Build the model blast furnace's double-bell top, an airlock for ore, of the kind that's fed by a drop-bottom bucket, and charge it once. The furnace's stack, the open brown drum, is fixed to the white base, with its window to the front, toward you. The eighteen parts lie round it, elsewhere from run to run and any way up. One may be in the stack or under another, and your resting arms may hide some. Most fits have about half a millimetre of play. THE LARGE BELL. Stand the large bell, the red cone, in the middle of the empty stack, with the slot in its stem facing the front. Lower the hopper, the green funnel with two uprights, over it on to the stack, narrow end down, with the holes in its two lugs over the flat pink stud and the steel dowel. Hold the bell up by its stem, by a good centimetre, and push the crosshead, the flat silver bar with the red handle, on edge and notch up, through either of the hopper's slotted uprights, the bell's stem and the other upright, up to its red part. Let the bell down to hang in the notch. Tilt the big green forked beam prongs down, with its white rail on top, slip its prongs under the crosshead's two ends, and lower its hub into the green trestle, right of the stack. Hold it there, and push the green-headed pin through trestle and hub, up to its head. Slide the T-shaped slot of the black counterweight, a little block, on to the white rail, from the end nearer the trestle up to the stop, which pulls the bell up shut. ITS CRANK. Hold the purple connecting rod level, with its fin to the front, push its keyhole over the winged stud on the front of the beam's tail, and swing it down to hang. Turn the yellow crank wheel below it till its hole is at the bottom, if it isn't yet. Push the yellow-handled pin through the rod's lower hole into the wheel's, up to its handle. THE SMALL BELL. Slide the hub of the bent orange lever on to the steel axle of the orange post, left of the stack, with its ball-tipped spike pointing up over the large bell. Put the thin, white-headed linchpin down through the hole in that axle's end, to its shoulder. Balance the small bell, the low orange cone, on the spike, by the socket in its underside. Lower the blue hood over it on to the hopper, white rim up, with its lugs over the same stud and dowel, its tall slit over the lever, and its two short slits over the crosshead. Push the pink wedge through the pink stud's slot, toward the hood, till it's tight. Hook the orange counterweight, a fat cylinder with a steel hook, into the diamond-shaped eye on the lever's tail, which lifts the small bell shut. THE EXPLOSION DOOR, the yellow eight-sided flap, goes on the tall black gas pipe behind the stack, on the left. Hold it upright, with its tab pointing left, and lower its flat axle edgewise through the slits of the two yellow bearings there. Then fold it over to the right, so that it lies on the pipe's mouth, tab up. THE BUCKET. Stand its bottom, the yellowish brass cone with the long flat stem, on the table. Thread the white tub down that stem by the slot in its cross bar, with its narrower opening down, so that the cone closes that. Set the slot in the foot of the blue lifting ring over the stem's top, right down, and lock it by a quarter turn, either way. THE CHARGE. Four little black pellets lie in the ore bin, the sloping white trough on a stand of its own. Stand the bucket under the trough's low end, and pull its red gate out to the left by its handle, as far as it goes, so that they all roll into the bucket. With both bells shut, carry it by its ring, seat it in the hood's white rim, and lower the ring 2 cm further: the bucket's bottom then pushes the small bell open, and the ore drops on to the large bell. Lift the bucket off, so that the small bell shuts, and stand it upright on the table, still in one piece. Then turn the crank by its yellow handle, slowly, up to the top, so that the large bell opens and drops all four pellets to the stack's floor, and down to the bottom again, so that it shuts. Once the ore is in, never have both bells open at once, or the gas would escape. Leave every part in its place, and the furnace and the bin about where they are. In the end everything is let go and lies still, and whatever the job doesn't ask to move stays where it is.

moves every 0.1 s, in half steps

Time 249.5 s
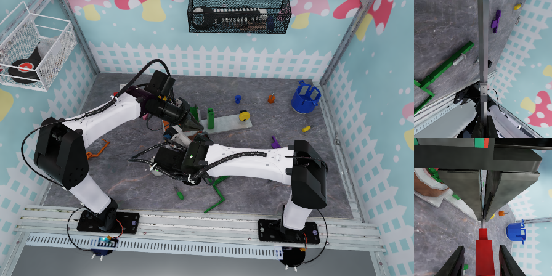C557 R496666355515541590552419528035 L497667365583555492554422531005

R498494496496496508500
R500494494494496508500
R500492496494496508500
R500492494494496508500
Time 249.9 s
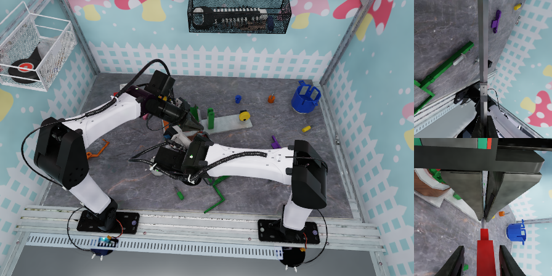C557 R496667355515541590552419528035 L497667365583555492554422531005

R500492496497498510500
R500492496497498510500
R500492496497498510500
R500492496497498510500
R500492496497498510500
R500492496497498510500
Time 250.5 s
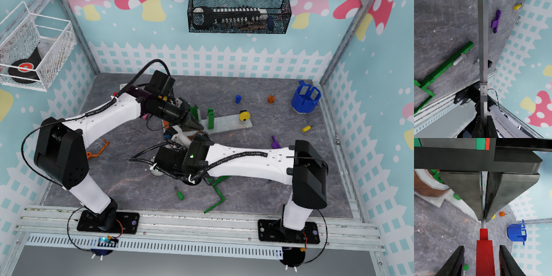C557 R496666355514541590553420529035 L497667365583555492554422531005

R500494496496498508500
R500498496496498506500
hold
R500504498
